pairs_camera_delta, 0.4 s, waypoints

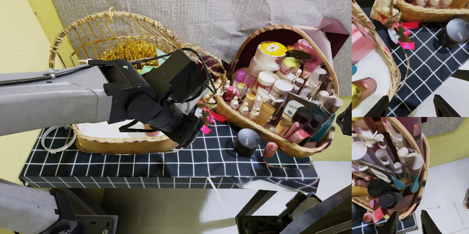R 393 8 476, 15 -4 99, 96 23 -14, 33. L 20 25 510, 35 23 91, 75 51 -42, 63. Camera 551, 0 -62 -78

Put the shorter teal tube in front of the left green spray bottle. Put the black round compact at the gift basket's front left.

R: position x=+10 y=+1 z=+10 rotation rx=+4.3 ry=+0.9 rz=-3.2 grip=-1 | L: position x=+61 y=-6 z=-5 rotation rx=+4.0 ry=+4.0 rz=+0.2 grip=+11
